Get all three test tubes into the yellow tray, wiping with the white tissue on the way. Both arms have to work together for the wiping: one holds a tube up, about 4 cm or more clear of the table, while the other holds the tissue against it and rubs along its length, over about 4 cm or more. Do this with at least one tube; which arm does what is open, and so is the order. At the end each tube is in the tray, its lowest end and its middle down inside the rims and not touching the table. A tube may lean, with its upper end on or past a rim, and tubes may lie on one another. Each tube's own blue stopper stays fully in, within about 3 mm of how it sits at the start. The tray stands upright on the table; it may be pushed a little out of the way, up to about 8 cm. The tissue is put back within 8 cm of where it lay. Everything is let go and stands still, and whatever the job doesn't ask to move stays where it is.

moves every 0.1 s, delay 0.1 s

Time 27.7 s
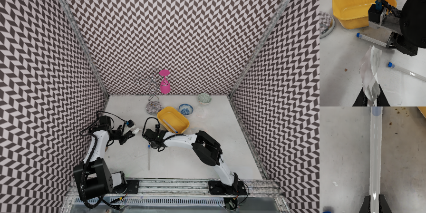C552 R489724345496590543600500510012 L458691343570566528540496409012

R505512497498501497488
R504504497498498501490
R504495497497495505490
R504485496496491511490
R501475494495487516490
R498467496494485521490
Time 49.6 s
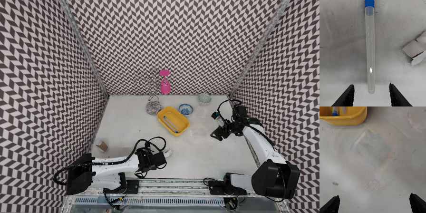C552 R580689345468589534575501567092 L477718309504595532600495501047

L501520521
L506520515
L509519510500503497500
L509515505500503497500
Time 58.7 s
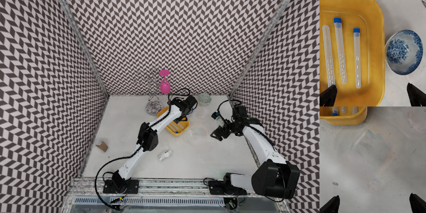C552 R580689345468589534575501567092 L529699386509586550572460557093

L500502503
L500502503
L500502503
L500502503
L500502503
L501501502
L501500502
L502498502
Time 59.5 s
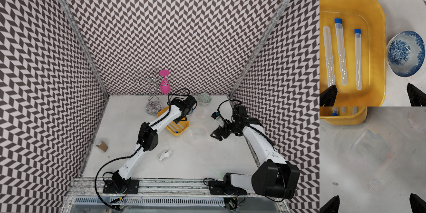C552 R580689345468589534575501567093 L529700386508587549572461557093

L502497501
L502497501
L501498501
L501498501
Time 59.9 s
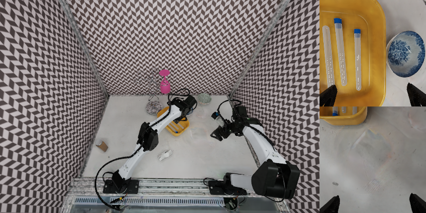C552 R580689345468589534575501567093 L529700386508587549572461557093

done
